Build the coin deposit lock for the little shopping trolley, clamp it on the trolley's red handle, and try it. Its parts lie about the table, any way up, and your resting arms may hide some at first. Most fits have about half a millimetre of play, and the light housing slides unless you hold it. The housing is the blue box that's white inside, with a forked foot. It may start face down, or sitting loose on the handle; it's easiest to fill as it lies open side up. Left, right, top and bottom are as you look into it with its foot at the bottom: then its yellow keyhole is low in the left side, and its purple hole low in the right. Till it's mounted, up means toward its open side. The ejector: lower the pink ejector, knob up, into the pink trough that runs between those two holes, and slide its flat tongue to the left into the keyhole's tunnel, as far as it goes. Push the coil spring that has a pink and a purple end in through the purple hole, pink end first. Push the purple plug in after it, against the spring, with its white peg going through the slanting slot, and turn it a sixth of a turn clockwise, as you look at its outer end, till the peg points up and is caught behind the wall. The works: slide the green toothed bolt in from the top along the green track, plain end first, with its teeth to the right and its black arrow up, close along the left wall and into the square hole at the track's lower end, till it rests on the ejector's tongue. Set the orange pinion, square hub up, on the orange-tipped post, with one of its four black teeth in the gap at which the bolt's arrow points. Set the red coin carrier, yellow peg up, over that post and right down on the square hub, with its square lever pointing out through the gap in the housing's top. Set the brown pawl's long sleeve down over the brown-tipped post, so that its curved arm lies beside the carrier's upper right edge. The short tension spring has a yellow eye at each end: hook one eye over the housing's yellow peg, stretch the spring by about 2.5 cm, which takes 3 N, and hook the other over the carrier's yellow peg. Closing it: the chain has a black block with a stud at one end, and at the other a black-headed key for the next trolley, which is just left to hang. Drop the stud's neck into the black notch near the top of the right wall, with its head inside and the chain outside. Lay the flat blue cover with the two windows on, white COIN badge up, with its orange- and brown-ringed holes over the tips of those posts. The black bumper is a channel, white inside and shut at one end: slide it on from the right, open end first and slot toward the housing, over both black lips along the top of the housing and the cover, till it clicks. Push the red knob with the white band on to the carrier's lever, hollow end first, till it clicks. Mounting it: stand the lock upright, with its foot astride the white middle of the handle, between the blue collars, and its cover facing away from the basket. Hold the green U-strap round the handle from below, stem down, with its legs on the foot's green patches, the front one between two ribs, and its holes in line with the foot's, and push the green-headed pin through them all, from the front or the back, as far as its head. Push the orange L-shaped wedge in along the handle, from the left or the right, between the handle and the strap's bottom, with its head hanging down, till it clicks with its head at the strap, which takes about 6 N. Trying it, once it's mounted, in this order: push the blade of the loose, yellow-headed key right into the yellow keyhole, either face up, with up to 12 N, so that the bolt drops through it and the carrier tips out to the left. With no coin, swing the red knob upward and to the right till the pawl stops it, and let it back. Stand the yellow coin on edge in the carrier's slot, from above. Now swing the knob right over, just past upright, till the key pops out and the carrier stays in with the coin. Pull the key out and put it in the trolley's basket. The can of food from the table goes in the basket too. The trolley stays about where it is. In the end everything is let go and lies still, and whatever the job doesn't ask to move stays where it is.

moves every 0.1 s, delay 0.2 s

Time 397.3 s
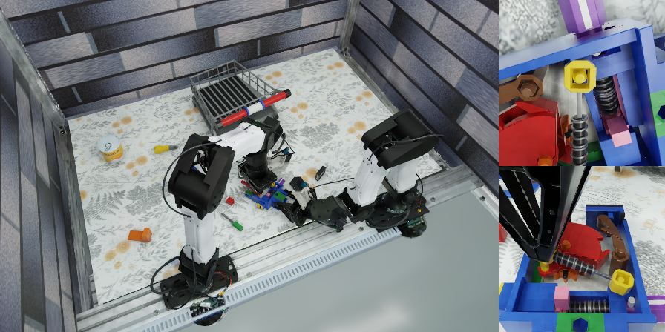C554 R520731388423532555558500581048 L505727391505600497559495419011

L498502506506499496490
L496501505506500495490
L496501505506499495490
L497501505506497494490
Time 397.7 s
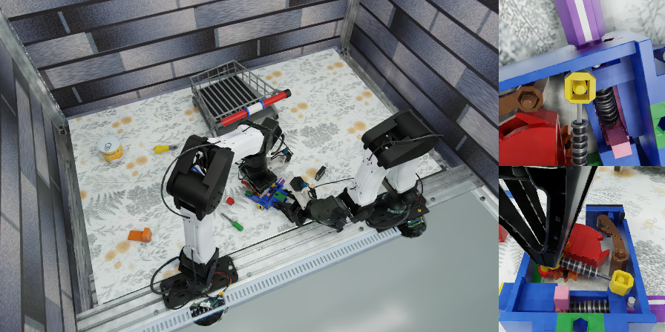C554 R520731388423532555558500581048 L506728391510600501559495419011

L497502502505498496490
L497503500503498497490
L497504497
L497504497
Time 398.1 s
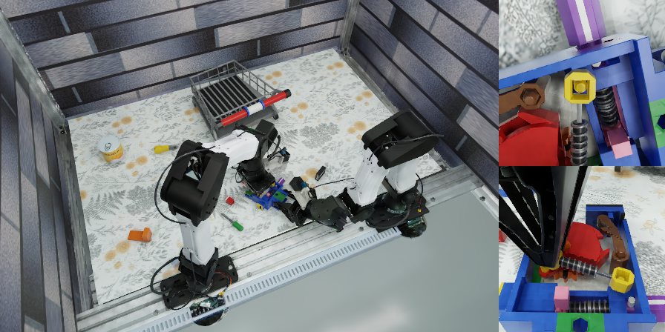C554 R520731388423532555558500581048 L505728391514599505559496420011

L497504497
L497504497
L497504497
L497504497
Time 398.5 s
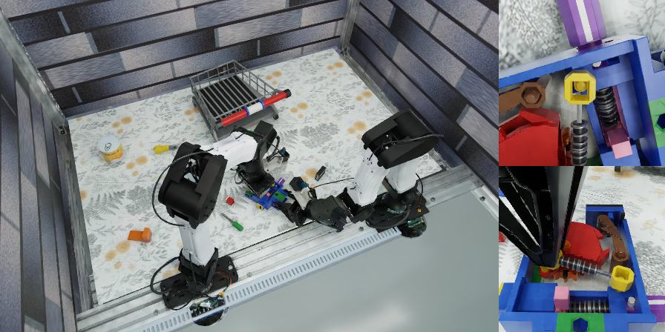C554 R520731388423532555558500581048 L505728391515599507560496420011

L497504497
L497504497
L497504497
L497504497
L498505497498500501490
L499506498498500503490
L496503495494501508490
L493501492489502513490
L492498491487503515490
L492495491487503515490
L492494492490503512490
L493494493492502510490
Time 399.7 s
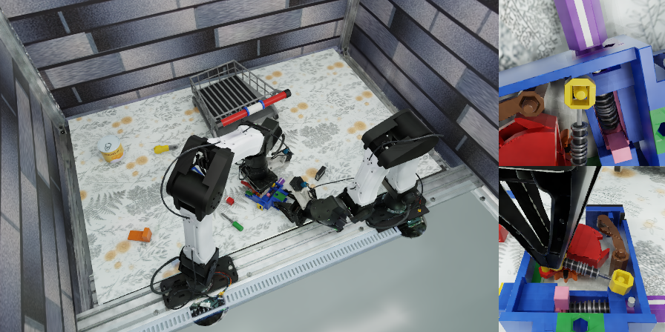C554 R520731388423532555558501581048 L506728392507600498559495419012

L493494494493502509490
L495493496494503508490
L495494496495503507490
L494495495497503505490
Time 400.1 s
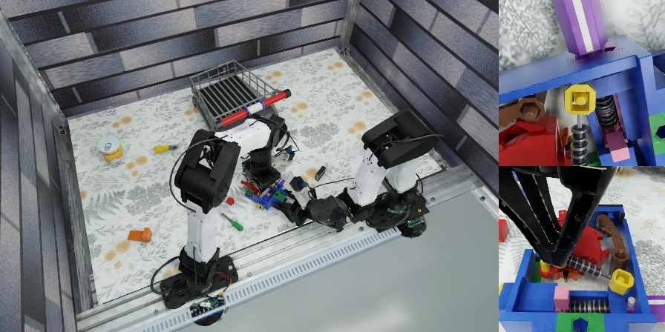C554 R520731388423532555558501581048 L507727392502600493559493420012

L493495495498502505490
L493495495498502504490
L493495495498502504490
L493495495498503504490
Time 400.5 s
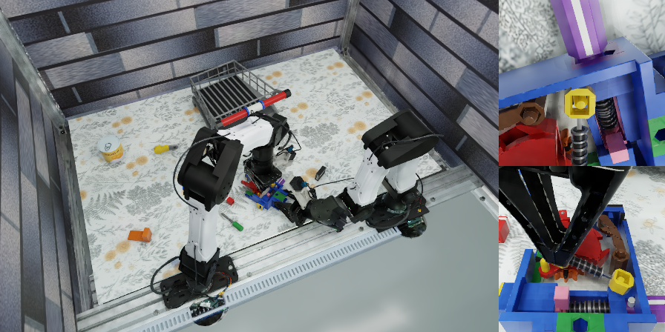C554 R520731388423532555558501581048 L507727392501600492559493420012

L494495495498502504490
L496496497499502503490
L497497498
L499499499
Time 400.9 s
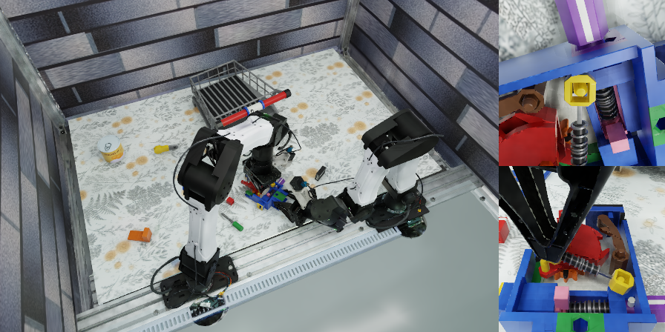C554 R520731388423532555559502581048 L506726391498599490559494420011

hold
hold
hold
hold
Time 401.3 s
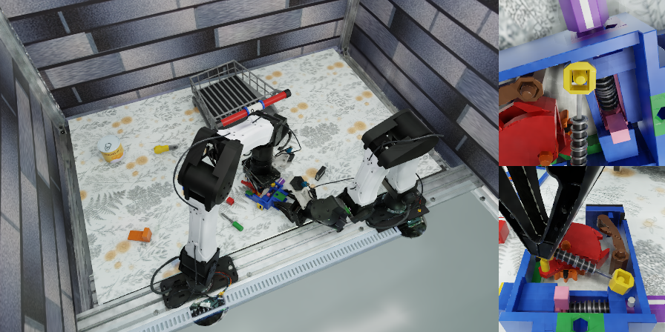C554 R520731388423532555559502581048 L505726391496599490559494419011

L501499501501501497490
L500498500501501496490
L500500501503501493490
L501501502506500491490
L500502500505499491490
L500503499504498492490
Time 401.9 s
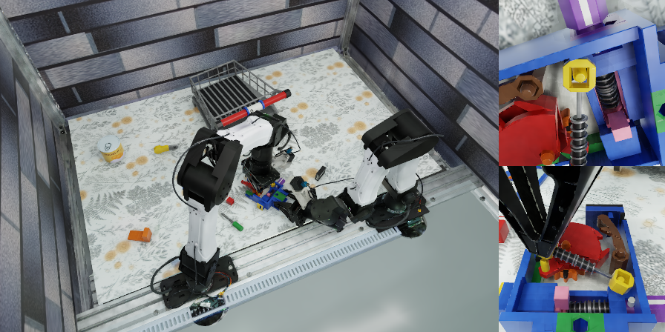C554 R520731388423532555558501581048 L504726391497600492557495418011

L500503499503497492490
L502503500502497495490
L503503501501496498490
L504503501500496498490
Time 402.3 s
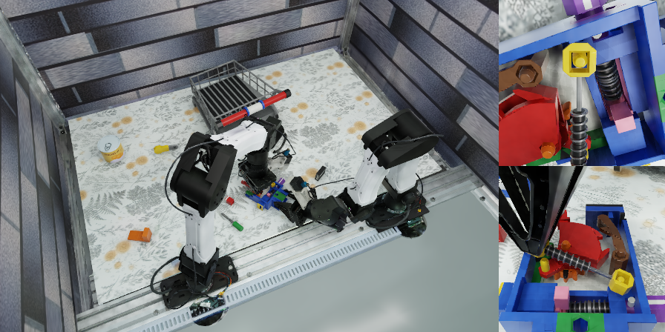C554 R520731388423532555558501581048 L503726390500600495556496417011

L504503501500496498490
L504503501500496498490
L504503501500496498490
L504503501500496498490
L504503502500497498490
L504503502500497498490
L503502502500498498490
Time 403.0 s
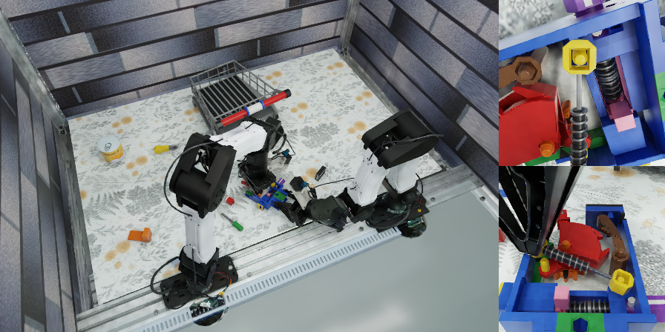C554 R520731388423532555558501581048 L503726390500600495557496418011

L502502501
hold
hold
hold
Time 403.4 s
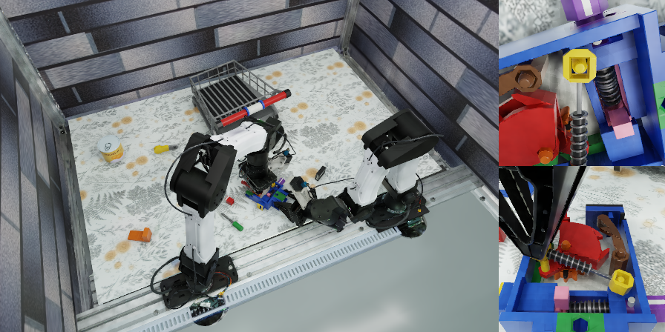C554 R520731388423532555558501581048 L504727390501600495558496418011

hold
hold
hold
L498500502500499500490
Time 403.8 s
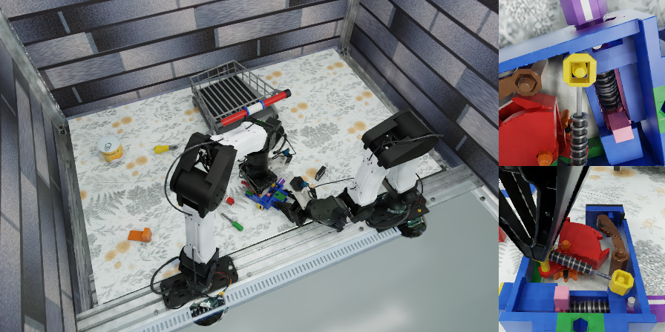C554 R520731388423532555558501581048 L504727390502600496558495419011

L497500505501498499490
L499501507503498497490
L500502508505498496490
L500502508507498495490
L499502507507498495490
L498501504506498496490
